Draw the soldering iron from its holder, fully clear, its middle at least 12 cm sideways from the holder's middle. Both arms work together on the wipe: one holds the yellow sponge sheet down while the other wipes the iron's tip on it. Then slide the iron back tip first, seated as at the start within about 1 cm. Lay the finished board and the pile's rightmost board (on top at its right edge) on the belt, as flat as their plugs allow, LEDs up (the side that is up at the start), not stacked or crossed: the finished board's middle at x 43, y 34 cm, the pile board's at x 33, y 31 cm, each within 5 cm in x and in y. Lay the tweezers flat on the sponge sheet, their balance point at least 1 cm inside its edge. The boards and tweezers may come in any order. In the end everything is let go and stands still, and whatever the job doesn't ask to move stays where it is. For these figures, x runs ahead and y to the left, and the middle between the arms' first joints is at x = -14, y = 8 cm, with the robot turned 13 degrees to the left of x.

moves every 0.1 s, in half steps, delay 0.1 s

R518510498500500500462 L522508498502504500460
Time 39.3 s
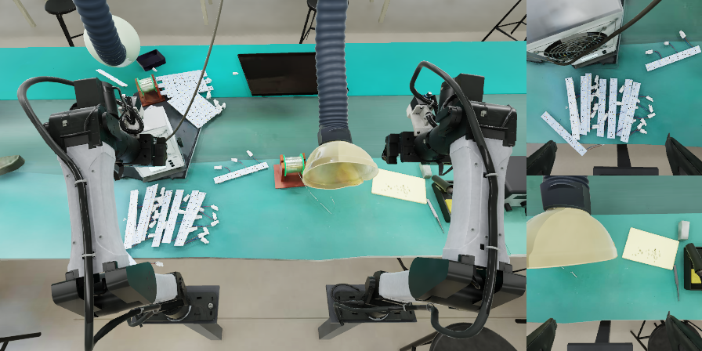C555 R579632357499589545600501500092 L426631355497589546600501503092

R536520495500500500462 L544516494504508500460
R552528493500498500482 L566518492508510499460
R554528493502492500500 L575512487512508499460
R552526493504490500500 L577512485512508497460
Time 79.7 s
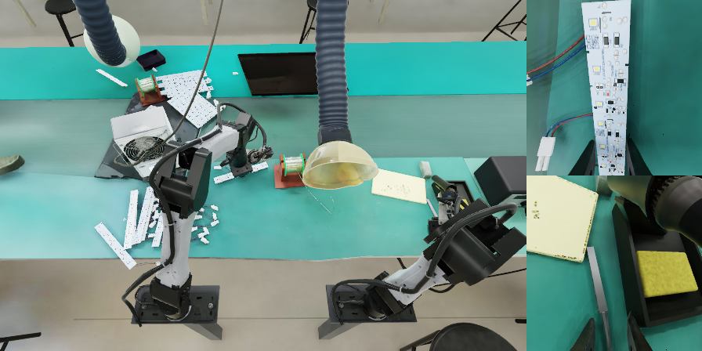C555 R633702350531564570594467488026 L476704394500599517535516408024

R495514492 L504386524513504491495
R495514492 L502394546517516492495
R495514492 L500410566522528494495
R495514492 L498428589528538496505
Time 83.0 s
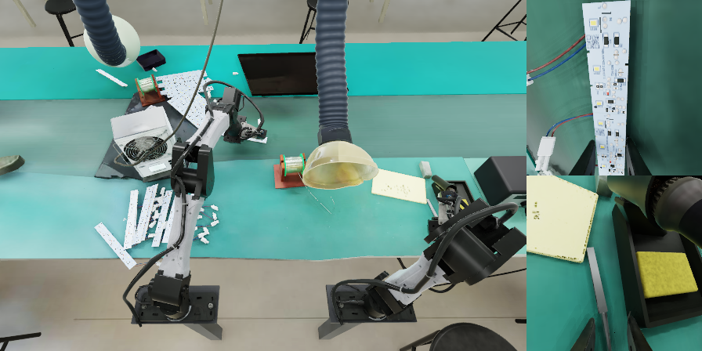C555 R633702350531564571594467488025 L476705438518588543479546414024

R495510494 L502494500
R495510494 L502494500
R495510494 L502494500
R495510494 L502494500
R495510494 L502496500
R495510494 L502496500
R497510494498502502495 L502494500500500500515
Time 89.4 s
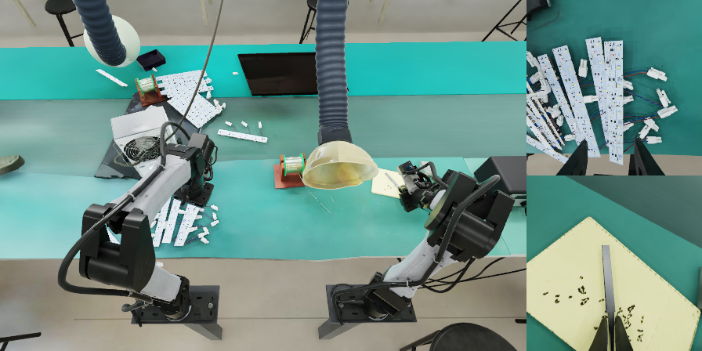C555 R609702377489568573589474537005 L443683352479597511594523475037

R505488514506498497500 L482498479502492502500
R505490512 L484498483502494502500
R505490512 L486498483
R505490512 L486498483
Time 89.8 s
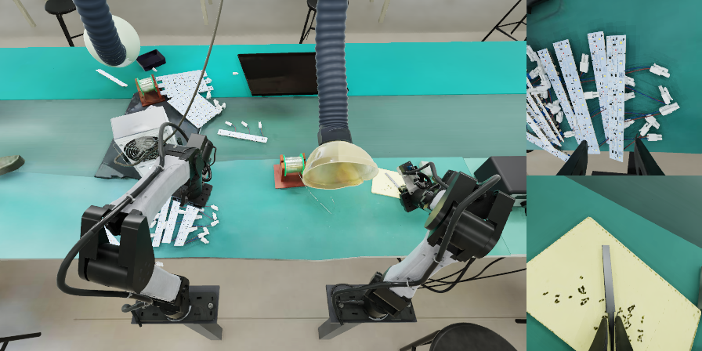C555 R609702377489567573590475537005 L442683351479597510595523477037

R505490510 L486498483
R507490509 L489498489
R507490509 L492500495
R507490509 L494502497
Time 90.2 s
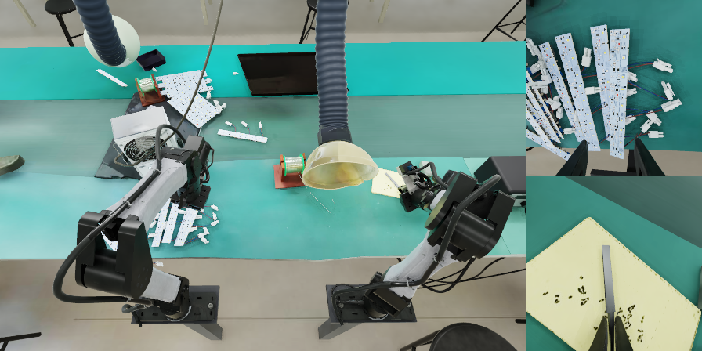C555 R609702377489567573589475537005 L441682349479597511595523479037

R505490510 L496500498
R505490510
R505490510
R507490507
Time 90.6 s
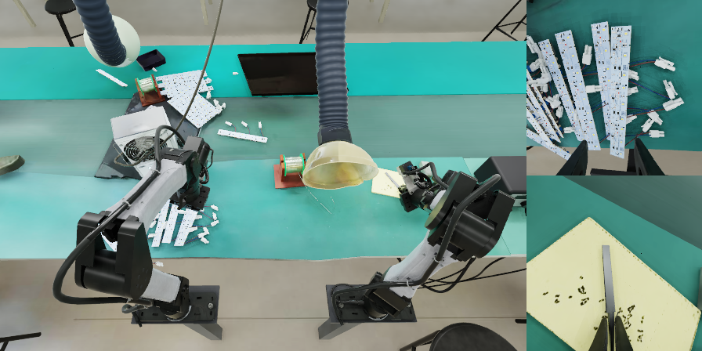C555 R609702377489567573589474537005 L441682349479597510595523479037

R507490507
R507492507
R505490508
R505492508
R507492505
R505492506
R505492506
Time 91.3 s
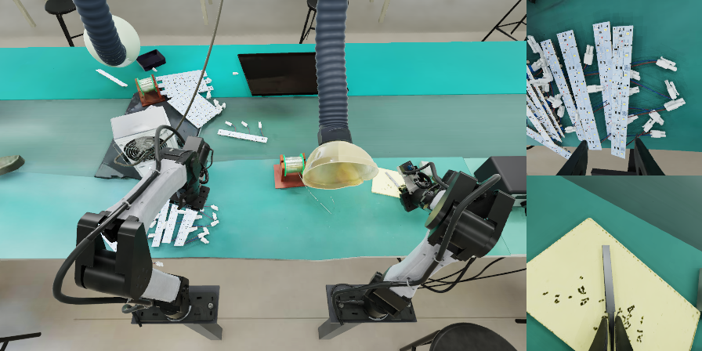C555 R609702378489567574589474537005 L441682349478597511595524479037

R504492504
R502494504
R500494502
R498494502
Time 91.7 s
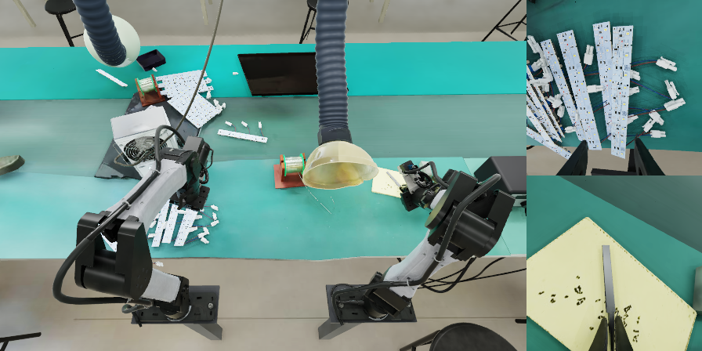C555 R610702378490567574589473536005 L441682349478597511595524479037

R496494502
R496494502
R496494502
R496496502
R496496502
R498496500
R498496500
R496496502
R505474512504502498514 L500510500
R514454523508506495513 L498522500
R512448521508504495508 L496540500
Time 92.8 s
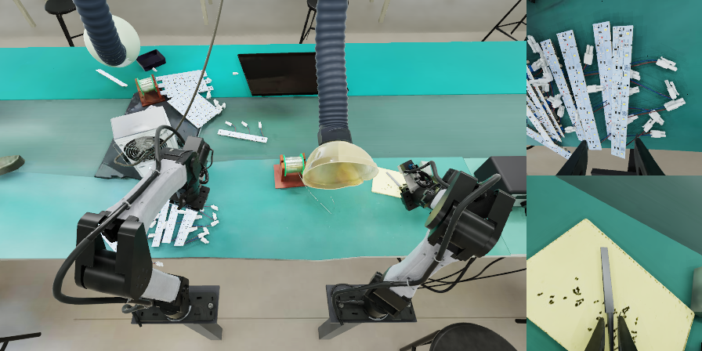C555 R611700379491566574589472536013 L441683349478597511595524479037

R505452510504504496500 L496550500
R498446498 L494556499498502500500
R493432495 L494560499
R489424491500504498500 L494558497494504501500
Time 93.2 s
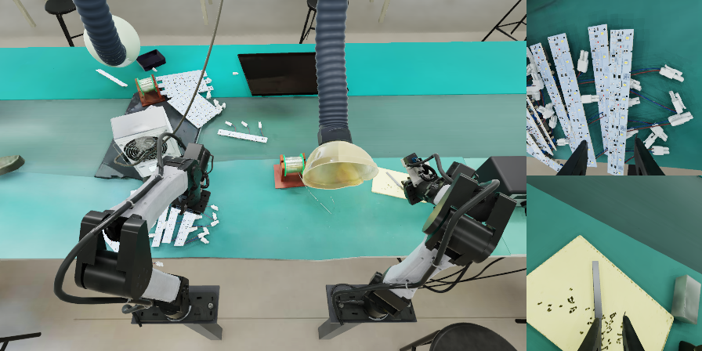C555 R611694380491565575589472536017 L440689350479597514595524481037

R487428489 L493552495492504501500
R485444485500502500500 L495544494492504501500
R491466489 L498534496492504501500
R491470493 L498530496494502501500
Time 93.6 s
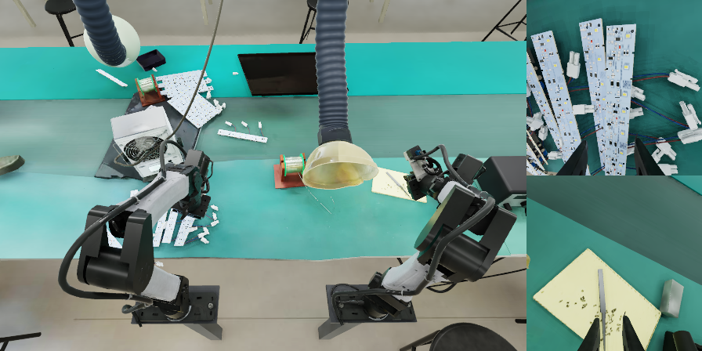C555 R608684378491565575589472536017 L439695350478597514595524480037

R491472493 L498528498494502501500
R489470493498502500500 L498528496494502501500
R492470495 L498528496494502501500
R493472495 L498526496494502501500
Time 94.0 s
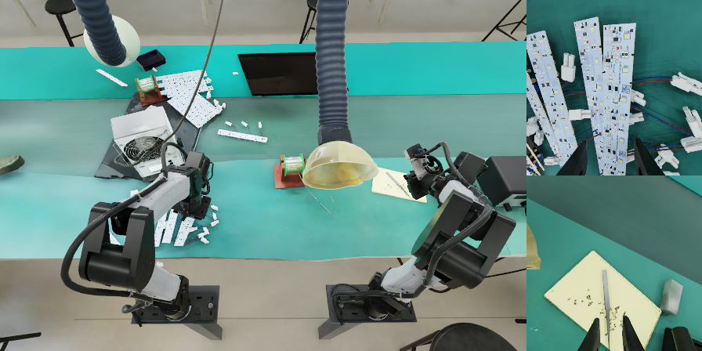C555 R606681377490566574589473536017 L439697350478597514595524480037

R493474495 L498526496494502501500
R493474495500502500500 L498526496494502501500
R495478494 L497524494494502501500
R498482496 L497522494494502501500
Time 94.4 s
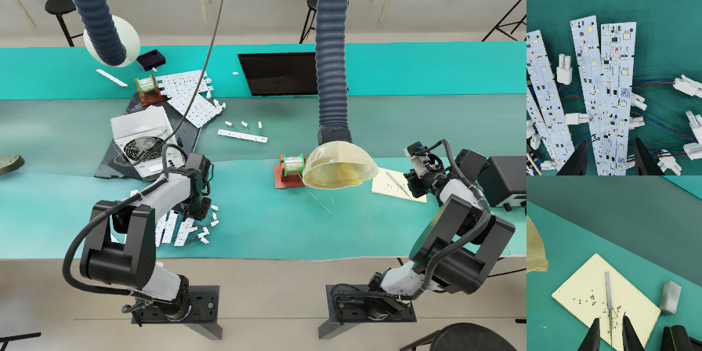C555 R605678376489566574589474537017 L439699350478597514595524480037

R498486498 L498518496494502501500
R500488498 L498516496494502501500
R500490498 L500516496494502501500
R498490498 L500516496494502501500
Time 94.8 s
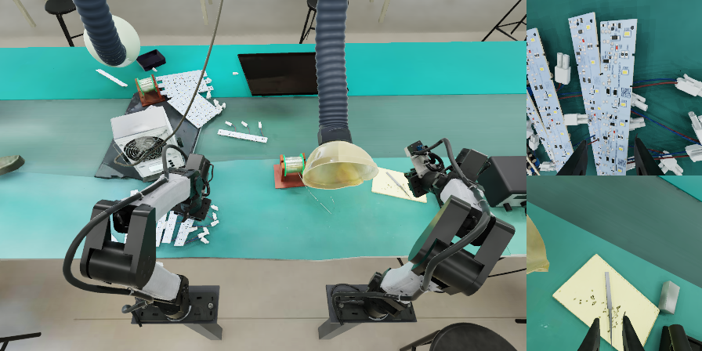C555 R605677376489566574589474537017 L439699350478597513595524480037

R498490498 L500512498
R500492498 L500508498
R502496500
hold
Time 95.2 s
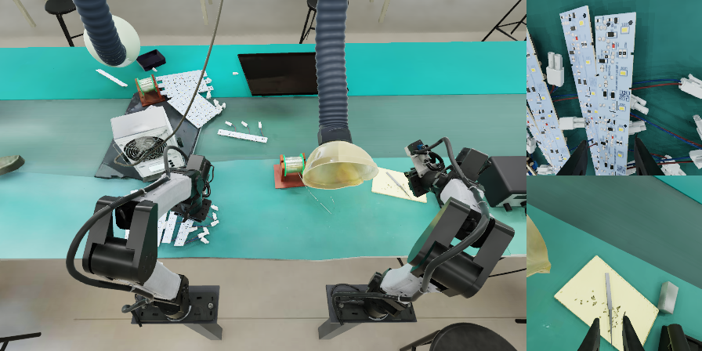C555 R605676376489566575589473536017 L439701350478597511595524479037

hold
hold
hold
L502500500500500498495
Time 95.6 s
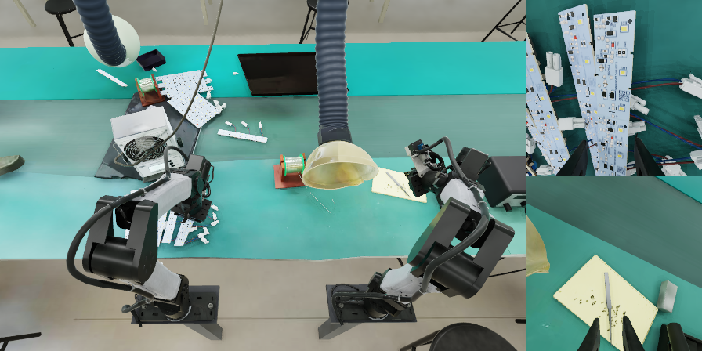C555 R605676376490566574589473536017 L439701350478597511595524479037

L500500500500500498495
L502500500500500498490
L502500500500500500490
L502500500500500500490
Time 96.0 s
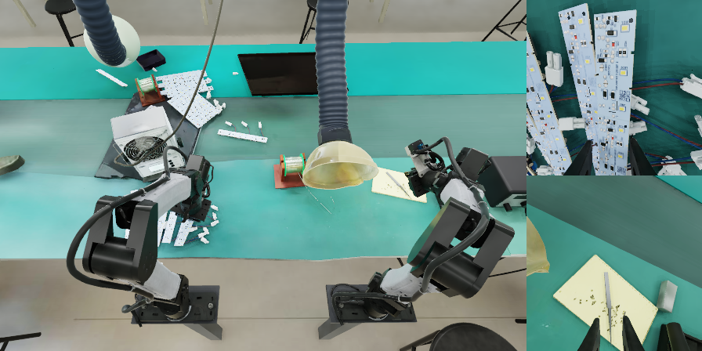C555 R605676376490566574589473536017 L439701350478597511595523479028

L500500500500500500490
L500500500500500500490
L500500500500500500495
L500500500500500500495
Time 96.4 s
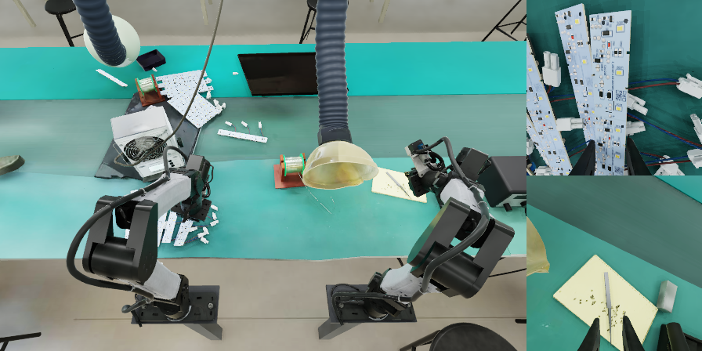C555 R605676376490566574589473536017 L439701350479597511595523479024

L500500500500500500495
L500500500500500500505
L507468509506504499500
L516438519512506499500
L521410528514512499500
L526390544518518498500
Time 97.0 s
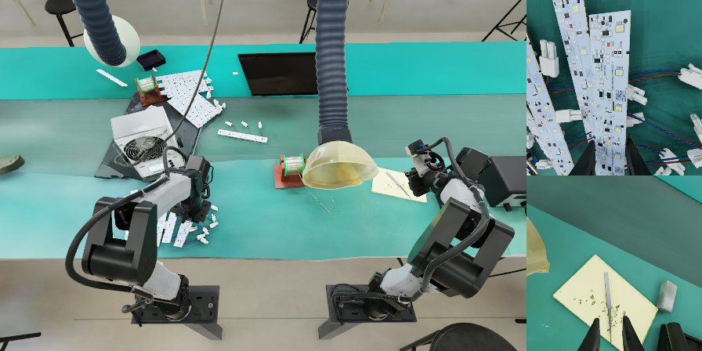C555 R605676376490566574589473536017 L439699348478597508595523477024

L542414567516530499500
L555450578512542501500
L545474560508536501500
L547486558504538502500
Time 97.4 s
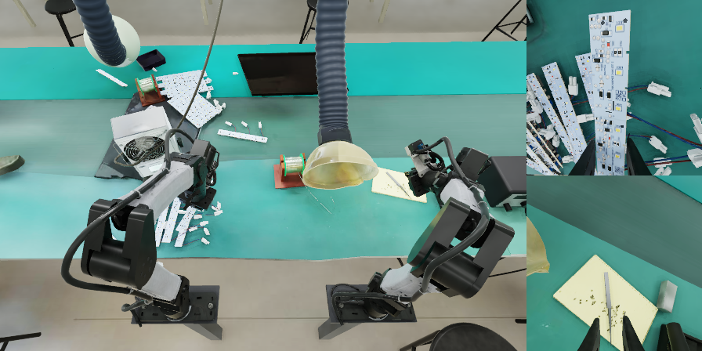C555 R605676376490566574589473536017 L445690356480597516590524465024

L554482570508544501500
L550478564510536499500
L552476562508540501500
L558474567508544501500
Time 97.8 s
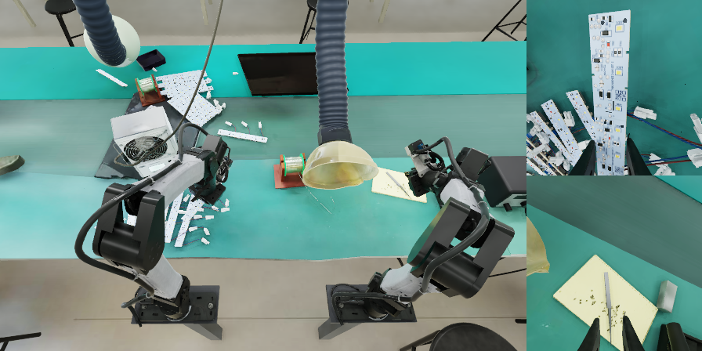C555 R605676376490566574589473536017 L451691362481596519582526449024

L569474582510552499500
L572476584510556499500
L570476584508558499500
L570476584508558499500
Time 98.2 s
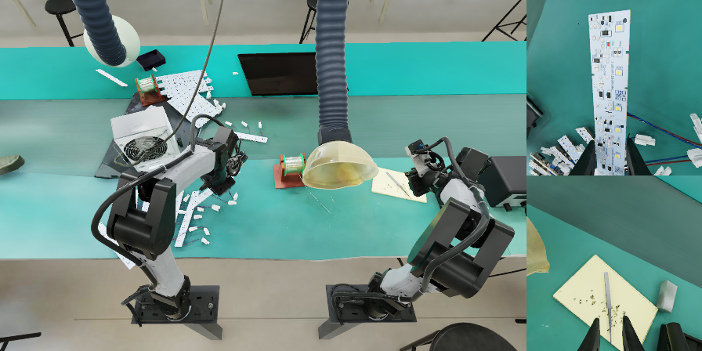C555 R605676376490566574589473536017 L459691373485596524567527431024

L556476589510556497500
L544478594510554497500
L538480591508556495500
L538482589506558495500
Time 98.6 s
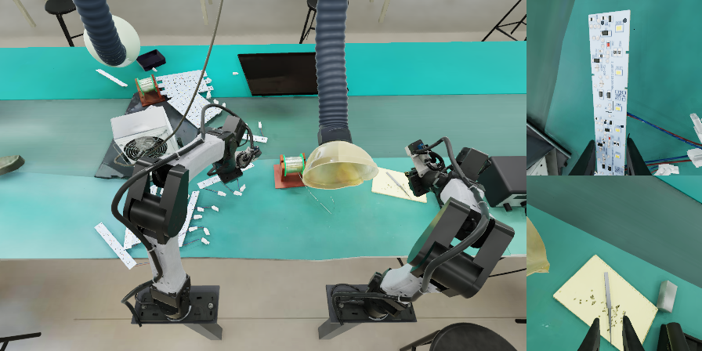C555 R605676376490566574589473536017 L467691385492596528547528416024

L534480591508558495500
L534478595507560493500
L530478596509560493500
L526480594509560493500
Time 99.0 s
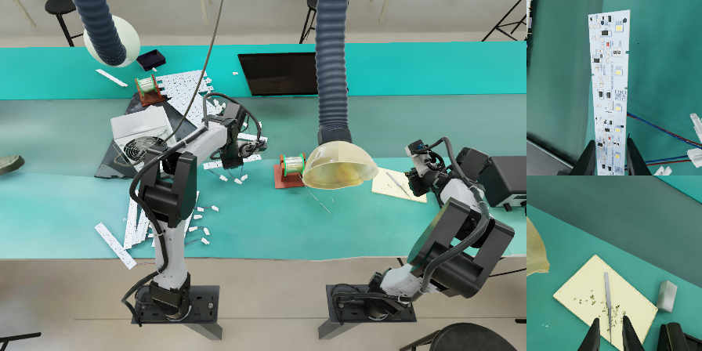C555 R605676376490566574589473536017 L471692399501595530523529407024

L524482592507560491500
L522482594507560491500
L522482590509556491500
L519482585511552491500
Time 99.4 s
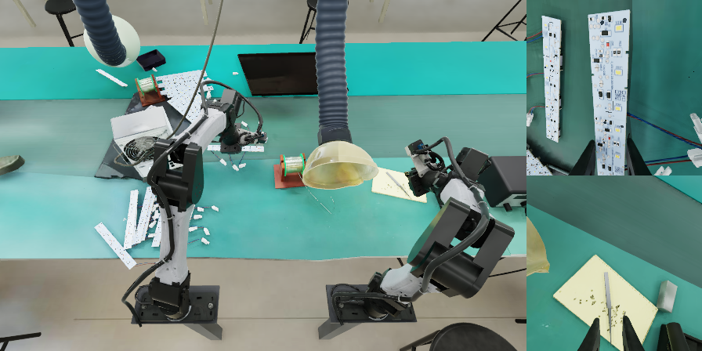C555 R605676376490566574589473536017 L473692413511595529498530405024

L519480557509538491500
L516492547509528491500
L513500539505520492500
L511504537505516493500
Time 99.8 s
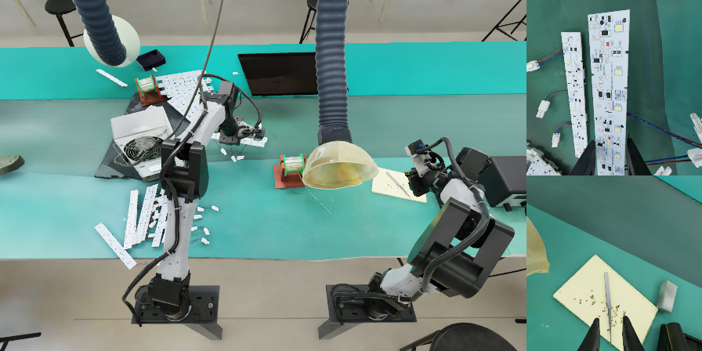C555 R605676376490566574589473536017 L475693422517594529482532407024

L508512525503510494500
L505510516501506494500
L507502513503504494500
L505500516503502494500
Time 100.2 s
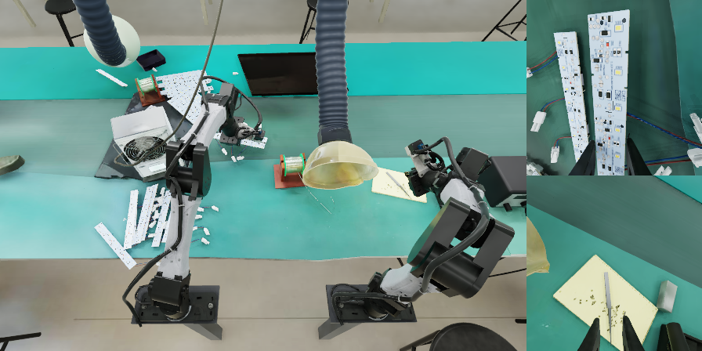C555 R605676376490566574589473536017 L475698425519594527478531408024

L505500514503502494500
L505504514503502494500
L505504514503500494500
L505504512501500494500
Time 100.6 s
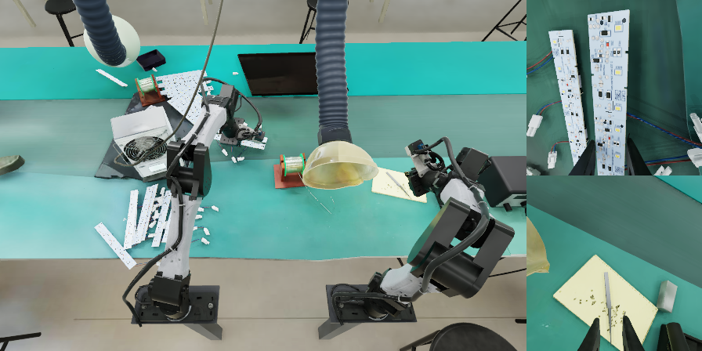C555 R605676376490566574589473536017 L475700426519594528478532408024

L505506506
L505502508
L505498508
L505498508
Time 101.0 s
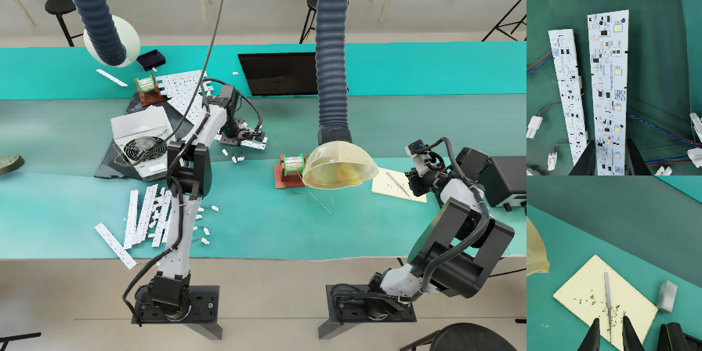C555 R605676376490566574589473536017 L475701426519594528478532408024

L505500508
L505498508
L505498506
L504498504
hold
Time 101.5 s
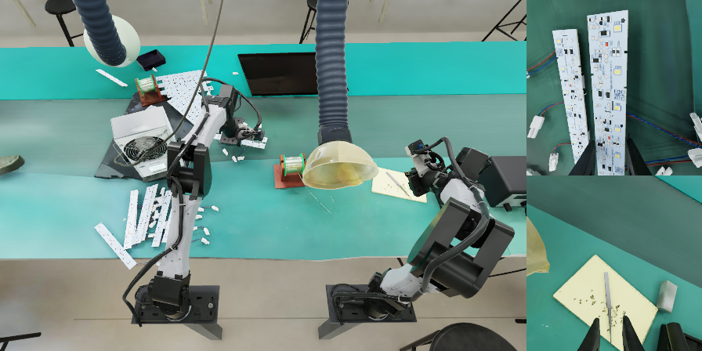C555 R605676376490566574589473536017 L475700427520594528478532408024

hold
hold
hold
L502500500502500500515
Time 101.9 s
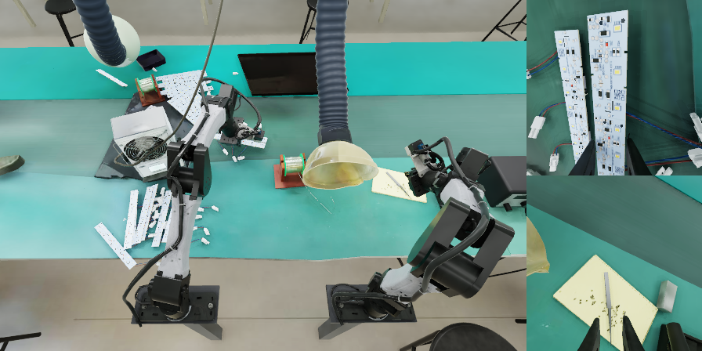C555 R605676376490566574589473536017 L475700427521594528478532408024

L502500500502500500515
L500502496498500500509
L497504490
L497504492
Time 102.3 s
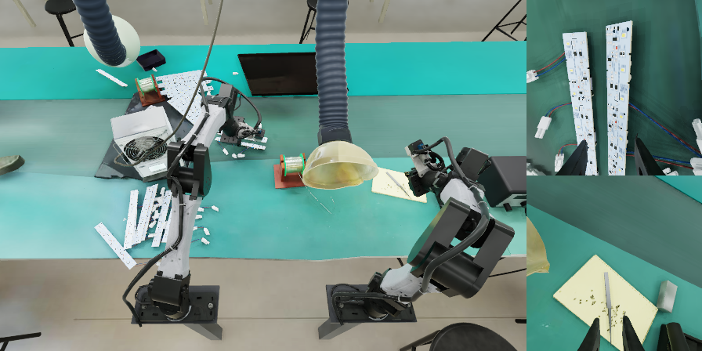C555 R605676376490566574589473536017 L476700428522593529479534408038

L498502496
L498502496
L498502496
L500492498502500502500
L500482500
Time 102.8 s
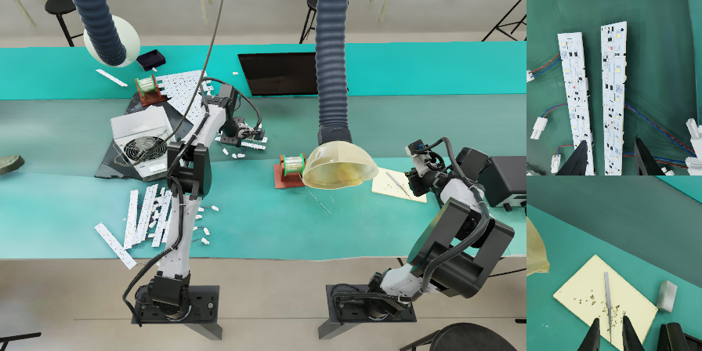C555 R605676376490566574589473536017 L476700427522593528478533408038

L502464502508500499500
L505442508512500499500
L508426497516500499500
L513404491520500498500
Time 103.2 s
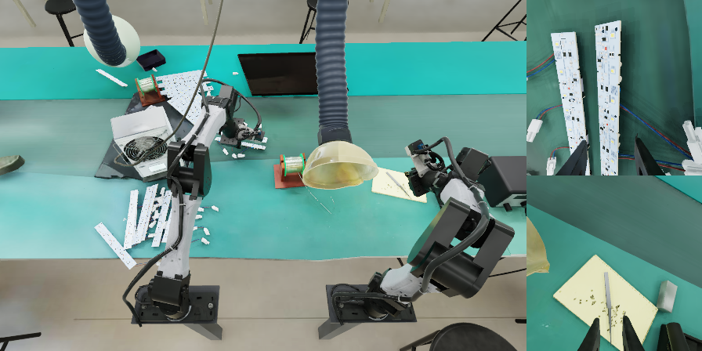C555 R605676376490566574589473536017 L475701426522594527478532408038

L514400473518500498500
L521404464518500498500
L519422464514500499500
L517438466512498499500
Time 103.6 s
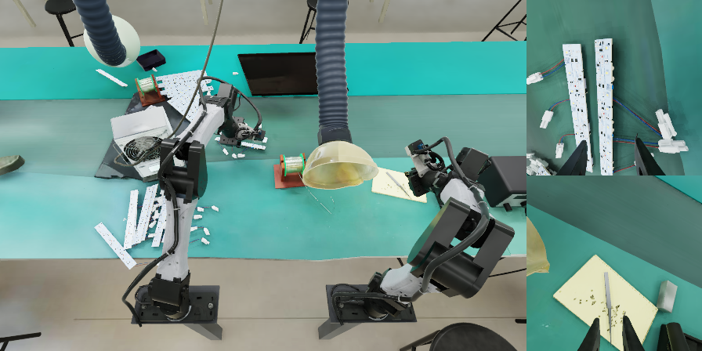C555 R605676376490566574589473536017 L477694421523593530478535409038

L512448473510498501500
L510450475510498501500
L509446483512498501500
L509444487514498499500
